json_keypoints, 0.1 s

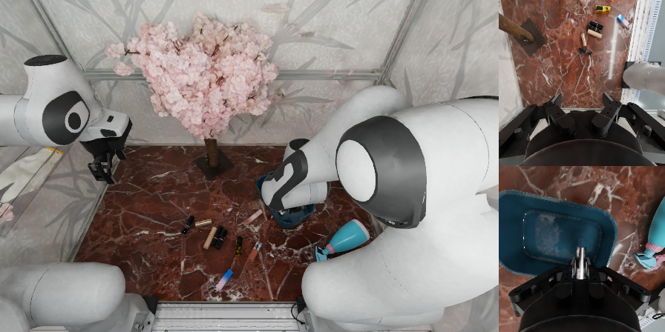R 350 -215 78, -1 1 -100, -78 -63 0, 20. L 333 311 329, 1 2 -100, -100 -2 -1, 85. Camera -117 -76 872, 65 0 -76, 0 -100 -1
{"right": {"points": [350.7, -216.4, 198.1, 365.6, -202.6, 78.1, 334.1, -228.0, 78.1]}, "left": {"points": [332.2, 309.0, 448.6, 280.5, 309.9, 328.3, 385.5, 312.0, 329.0]}}

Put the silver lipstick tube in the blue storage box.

{"right": {"points": [352.6, -217.6, 179.5, 361.0, -211.7, 59.5, 344.2, -222.9, 59.4]}}
